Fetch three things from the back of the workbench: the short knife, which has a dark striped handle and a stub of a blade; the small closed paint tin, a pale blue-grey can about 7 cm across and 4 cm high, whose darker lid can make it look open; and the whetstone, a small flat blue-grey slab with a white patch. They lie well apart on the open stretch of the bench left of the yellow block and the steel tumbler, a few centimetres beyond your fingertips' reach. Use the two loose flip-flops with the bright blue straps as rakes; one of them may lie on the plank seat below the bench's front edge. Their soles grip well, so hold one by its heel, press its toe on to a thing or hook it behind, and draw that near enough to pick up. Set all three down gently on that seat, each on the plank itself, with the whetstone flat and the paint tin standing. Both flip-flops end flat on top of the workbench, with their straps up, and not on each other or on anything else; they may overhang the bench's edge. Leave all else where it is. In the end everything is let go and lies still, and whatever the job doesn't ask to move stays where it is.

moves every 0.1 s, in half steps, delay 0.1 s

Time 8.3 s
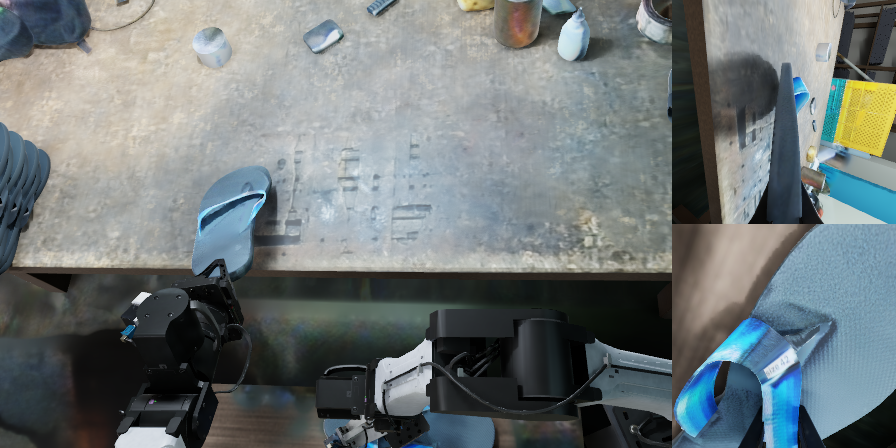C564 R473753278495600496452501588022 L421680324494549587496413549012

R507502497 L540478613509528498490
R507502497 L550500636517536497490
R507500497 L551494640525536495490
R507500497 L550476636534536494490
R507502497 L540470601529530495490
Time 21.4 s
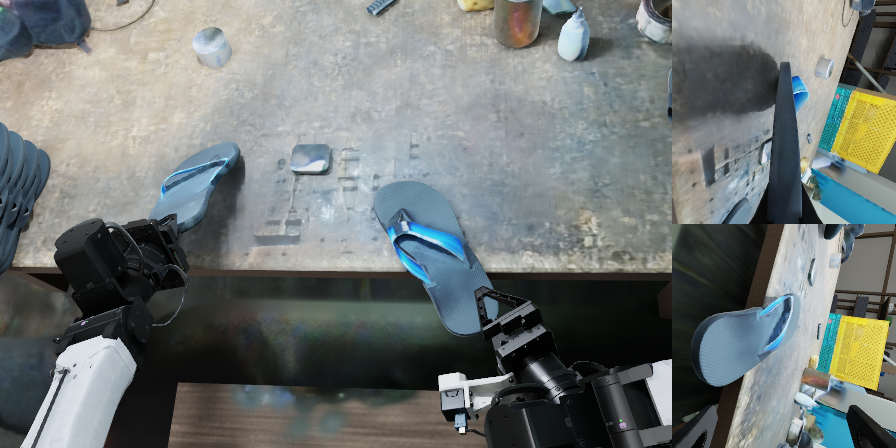C564 R510689302459545579478411539094 L403677340500556583488418555011

L506398546542510512490
L506412542539510509490
L504426533533508508490
L505444525527506507490
L505456519521506506490
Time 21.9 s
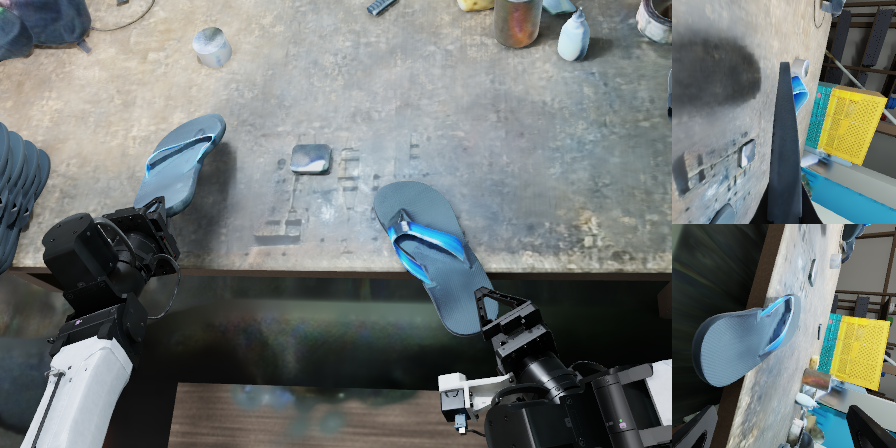C564 R510689302459546579478411540094 L402669344499547588491412546011

L501462516520504504490
L502472513514502503490
L500480508510500502490
L499490504
hold
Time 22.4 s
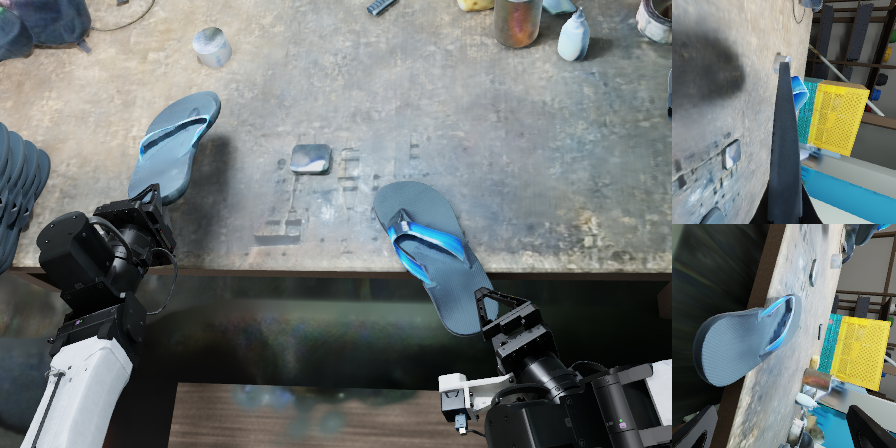C564 R510689302459546579477411540094 L402664346500539592494408539011

hold
L500504498
L498504498
L498504498
L498504498
L498506498
R500508498502500500500 L495506513
R499516494506502503500 L493506527502498500490
R498536487509502506500 L490512563
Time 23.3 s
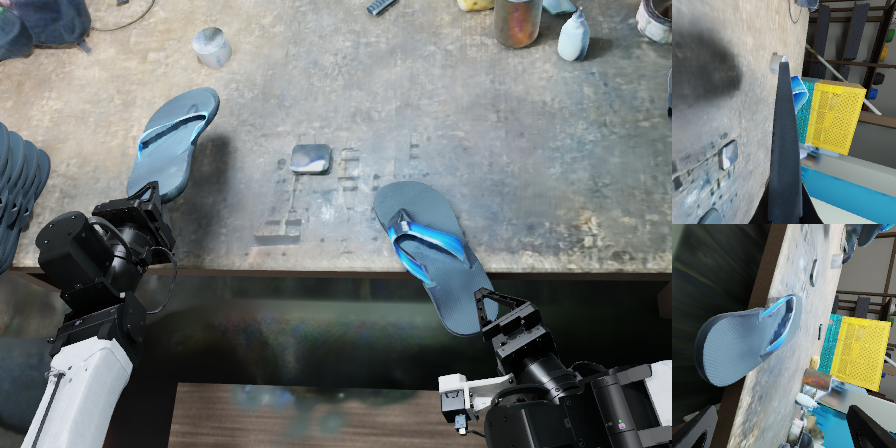C564 R510690302459546579477411540094 L402663347500537593494407537012

R502552488513504508500 L486522595504498501490
R505562497512506510500 L480536628
R502560502510508514500 L477540644
R494550509506508520500 L475540654504498499490
R488540512504506521500 L475540656
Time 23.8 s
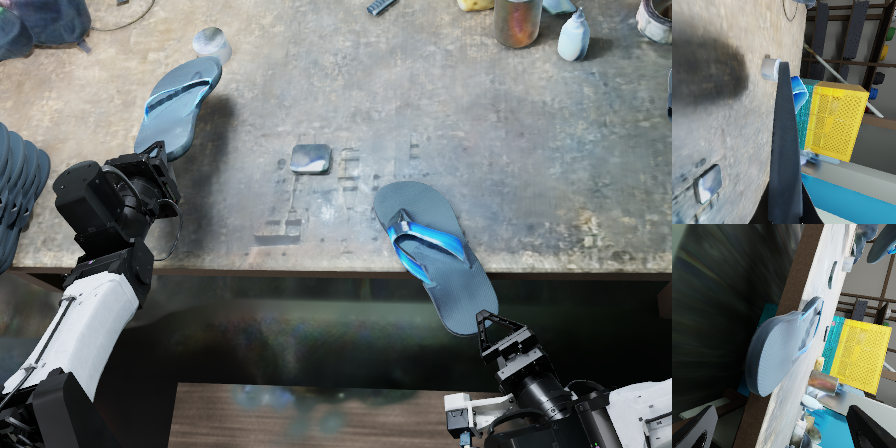C564 R511704299461544581472411535094 L400668368500536593495407536012

R481522523504504521500 L477544654
R476508530506504520500 L477550652502498498490
R473500538509504518500 L479560645
R471498537508500514500 L481574635494498497490
R470498539508498514500 L485594599487498495490
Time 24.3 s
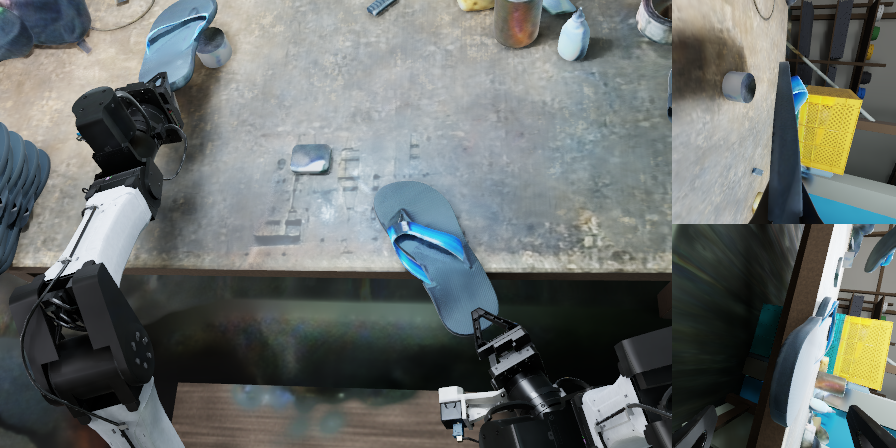C564 R509712304460540583478409534094 L396670401500528596496404528012

R471498537508496512500 L489608567482498497490
R469498533508496512500 L494616531476498496490
R472494529506496511500 L495614515476498496490
R476488522506496511500 L497604504478498496490
R477486516504496511500 L498594502482498497490
